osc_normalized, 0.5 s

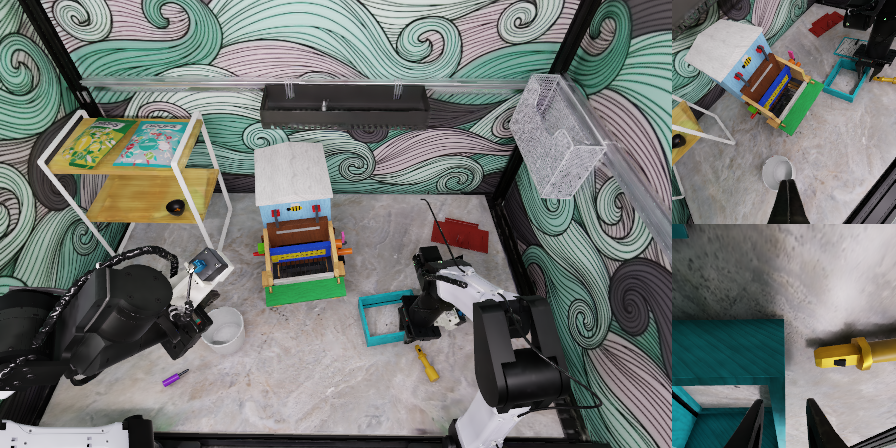R 259 -223 39, -4 26 -96, -98 -18 0, 30. L 158 122 382, 68 -39 -62, -68 -67 -31, 0. Camera -124 -68 885, 65 1 -76, 1 -100 0

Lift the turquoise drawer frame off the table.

[0.003, 0.005, -0.014, 0.000, 0.000, 0.000, 0.32, 0.000, 0.000, 0.000, 0.000, 0.000, 0.000, 1.00]
